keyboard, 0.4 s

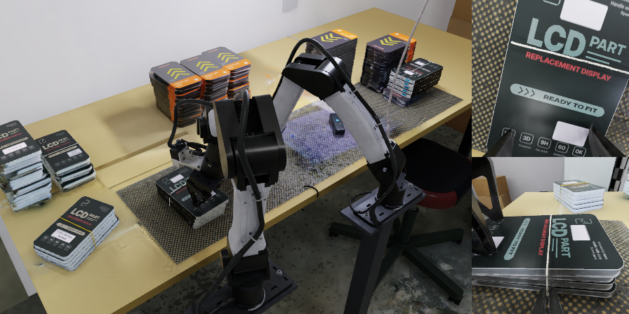R -78 781 925, -67 16 -72, -72 5 69, 2. L -80 751 824, -26 95 15, 51 0 86, 66. Camera 816, 0 61 79, 100 1 0

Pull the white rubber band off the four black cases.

R> d1 r1 s2 q1 x2
